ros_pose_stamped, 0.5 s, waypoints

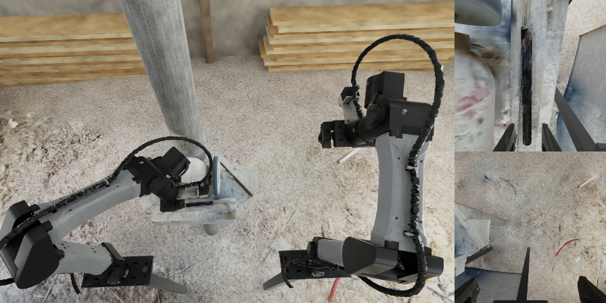R 270 -349 1538, 46 2 -89, 0 -100 -1, 93. L 185 104 1333, 5 -22 -97, -100 -7 -3, 26. Camera -100 -45 2079, 53 0 -85, -3 -100 -2
right_pose: {position: {x: 0.2697, y: -0.3490, z: 1.5381}, orientation: {x: -0.972, y: -0.001, z: -0.235, w: 0.008}}
right_gripper: {position: 0.0932}
left_pose: {position: {x: 0.1849, y: 0.1036, z: 1.3325}, orientation: {x: 0.725, y: -0.679, z: 0.092, w: 0.064}}
left_gripper: {position: 0.0263}

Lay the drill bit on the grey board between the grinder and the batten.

left_pose: {position: {x: 0.1857, y: 0.0979, z: 1.3111}, orientation: {x: 0.725, y: -0.680, z: 0.089, w: 0.066}}
left_gripper: {position: 0.0256}
